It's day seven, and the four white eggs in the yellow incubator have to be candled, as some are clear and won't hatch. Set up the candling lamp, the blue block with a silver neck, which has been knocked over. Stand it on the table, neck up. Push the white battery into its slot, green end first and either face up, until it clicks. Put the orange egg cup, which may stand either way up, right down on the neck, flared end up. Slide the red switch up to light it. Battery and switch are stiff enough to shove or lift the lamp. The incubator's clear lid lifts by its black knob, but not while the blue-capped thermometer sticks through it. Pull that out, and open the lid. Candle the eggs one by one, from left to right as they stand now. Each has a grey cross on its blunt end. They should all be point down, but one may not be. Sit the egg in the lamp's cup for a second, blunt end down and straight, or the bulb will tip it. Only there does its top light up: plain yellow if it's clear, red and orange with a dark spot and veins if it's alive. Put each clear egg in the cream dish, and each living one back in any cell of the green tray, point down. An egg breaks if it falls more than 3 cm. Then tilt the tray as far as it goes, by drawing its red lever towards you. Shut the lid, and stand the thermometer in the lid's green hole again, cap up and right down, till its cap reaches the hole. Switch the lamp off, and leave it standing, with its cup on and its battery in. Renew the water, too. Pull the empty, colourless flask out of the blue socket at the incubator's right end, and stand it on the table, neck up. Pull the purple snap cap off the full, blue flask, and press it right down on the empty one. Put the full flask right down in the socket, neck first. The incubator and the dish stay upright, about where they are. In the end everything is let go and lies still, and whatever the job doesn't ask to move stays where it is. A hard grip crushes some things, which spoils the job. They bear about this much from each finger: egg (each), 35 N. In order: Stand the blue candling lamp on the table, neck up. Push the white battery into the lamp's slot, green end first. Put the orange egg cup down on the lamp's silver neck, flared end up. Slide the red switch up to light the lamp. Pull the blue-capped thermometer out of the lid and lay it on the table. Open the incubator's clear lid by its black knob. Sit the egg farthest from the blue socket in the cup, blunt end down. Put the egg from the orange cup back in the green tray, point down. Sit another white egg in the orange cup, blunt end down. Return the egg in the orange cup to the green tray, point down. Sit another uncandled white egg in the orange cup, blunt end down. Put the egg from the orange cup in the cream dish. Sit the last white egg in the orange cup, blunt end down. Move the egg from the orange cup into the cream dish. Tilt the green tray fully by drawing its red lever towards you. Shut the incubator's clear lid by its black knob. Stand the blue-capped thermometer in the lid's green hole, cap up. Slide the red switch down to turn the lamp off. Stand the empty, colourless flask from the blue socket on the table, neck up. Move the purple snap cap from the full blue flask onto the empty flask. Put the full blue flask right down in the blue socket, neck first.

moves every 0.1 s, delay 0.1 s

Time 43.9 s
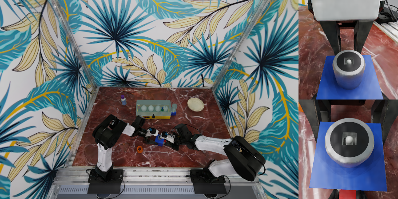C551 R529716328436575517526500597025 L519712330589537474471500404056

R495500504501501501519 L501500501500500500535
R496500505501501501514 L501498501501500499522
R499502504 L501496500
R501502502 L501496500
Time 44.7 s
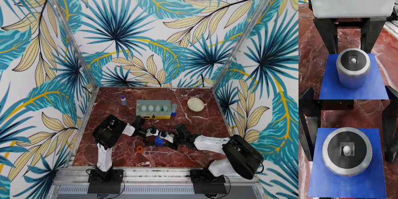C551 R528715330435573519527499596043 L519713331589539476473501404090

R526486488 L487494502
R527491481496496497500 L483492503
R528496477494496496500 L480490505
R521502477493495496500 L481487504
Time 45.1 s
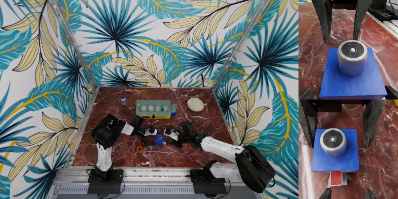C551 R535708331435572524530496595043 L515713332589538476474499403090

R513504480494495497500 L482486503
R507507483494495498500 L481486502501502499500
R505506486495496499500 L480486501
R504504489496497499500 L472484495502500505500
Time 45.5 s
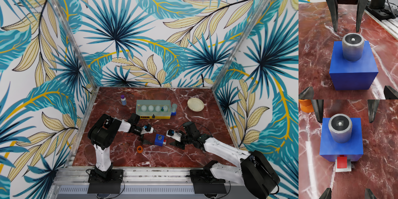C551 R538708328436574520528498596043 L509710334589539476474500403090

R503504490497497499500 L465482488503498510500
R502503492498498500500 L472485487502499509500
R502502494 L469494480502498514500
R501501496 L464504473500497519500
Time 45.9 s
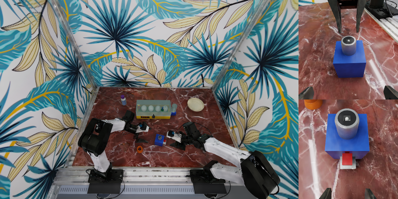C551 R538708327435574518526499597043 L502703334588544481477505403090

R502503496 L467506475499497518500
R501504497 L466505475501497519500
R501503499 L467508476500497519500
L465511473499497520500
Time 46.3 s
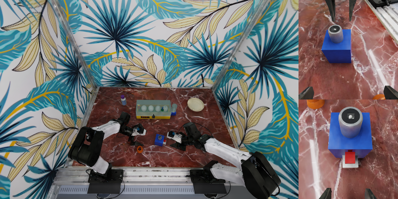C551 R538709326435575517525500597043 L492703328581558487480505402090

L474509480498498515500
L478510482498499514500
L480511483497499512500
L479510483498499512500
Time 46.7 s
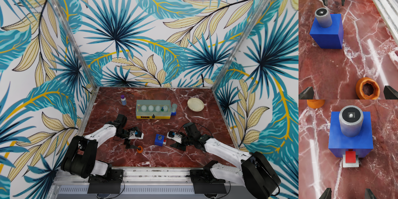C551 R538709326435575517525500597043 L487704323574567489482504402090

L481508485498499510500
L483507486498500509500
L485507486498500509500
L486507486498500508500
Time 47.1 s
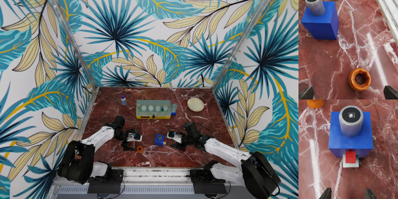C551 R538709326435574517525500597043 L483705321569572491483504401090

L486506486498500508500
L486506487498500508500
L489505489498500506500
L491505491498500505500
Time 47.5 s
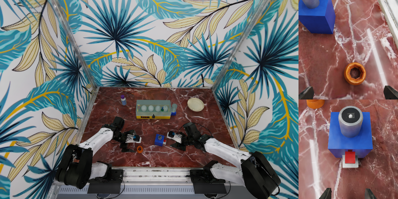C551 R538709326435574517526500597043 L481706320566575492484504401090

L493505492497501504500
L494504493497501503500
L494503493497501503500
L494503493497500503500
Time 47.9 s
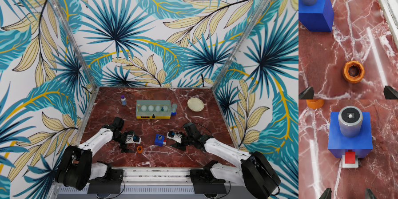C551 R538709326435574517526500597043 L480706319565575492484504401090

L495503494498500503500
L497502496
L498501498
hold
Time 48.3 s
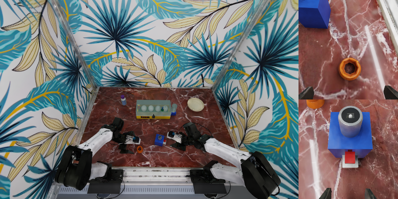C551 R538709326435574517526500597043 L479707318563577490484501401090

hold
hold
hold
hold
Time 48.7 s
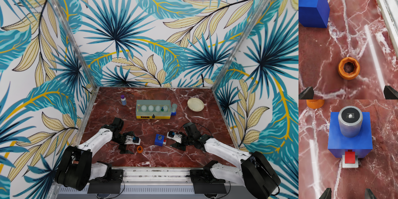C551 R538709326435574517526500597043 L479707318563577490483501401090

hold
L507506499500501499491
L513511497500501499491
L512511498500501499482
L514511501500500499482
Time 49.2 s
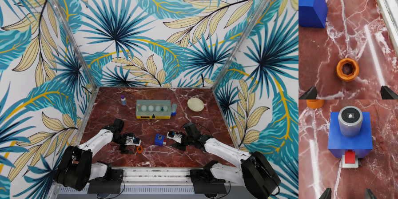C551 R538709326435574517526500597043 L480709316563577489481501402076

L513511504500498500482
L514512502499498500485
L511509503499498500491
L509508505
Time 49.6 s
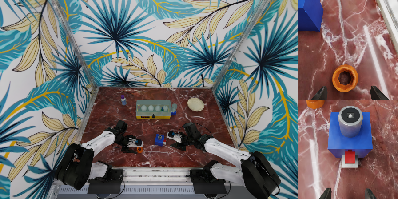C551 R538709326435574517526500597043 L483712315563577489482501402053

L509507504
L510508502
L510509501
L510509502
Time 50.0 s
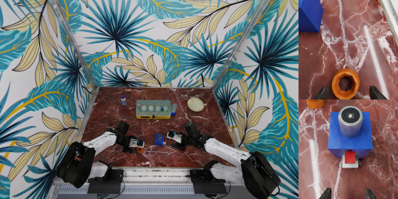C551 R538709326435574517526500597043 L485714315563577489482501402053

L508507503
L506505503
L505503504
L504503502
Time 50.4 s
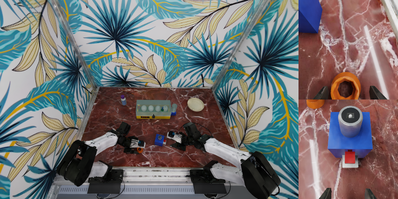C551 R538709326435574517526500597043 L486715315563577490483501401053

L504503501
L503502501
L502502501
L502501501
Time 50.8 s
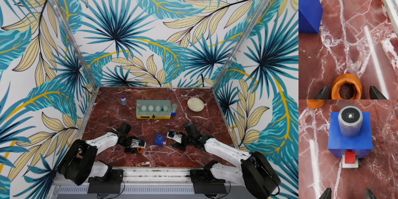C551 R538709326435574517526500597043 L487716315563577490483500401053

hold
hold
hold
hold
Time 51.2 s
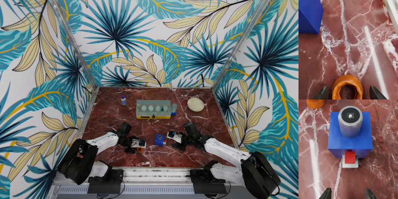C551 R538709326435574517526500597043 L487716315563577490483500401053

hold
L499500500500500500495
L500500500500500500495
L500500500500500500490
L500500500500500500490
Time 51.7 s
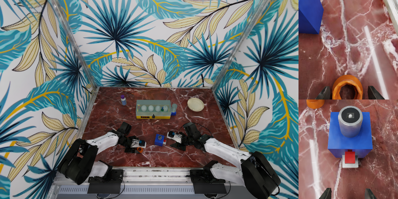C551 R538709326435574517526500597043 L487716315563577490483500401045

L500500500500500500490
L500500500500500500490
L499500500500500500490
L500500500500500500490
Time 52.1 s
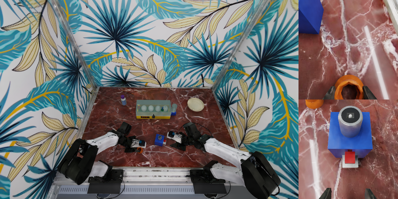C551 R538709326435574517526500597043 L487716315563577490483500401034

L500500500500500500495
L500500500500500500495
L500500500500500500495
L500500500500500500505
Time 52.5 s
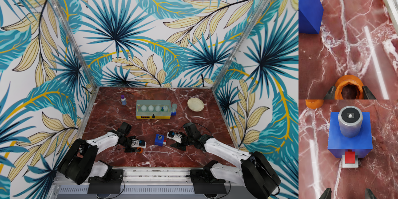C551 R538709326435574517526500597043 L487716315563577490483500401033

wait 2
R500500500500500500521 L501486501502501499500
R500500500500500500521 L502472502504501499500
R499485502495503500511 L506467506510503497500
R497471505489506501500 L510466510516504495500
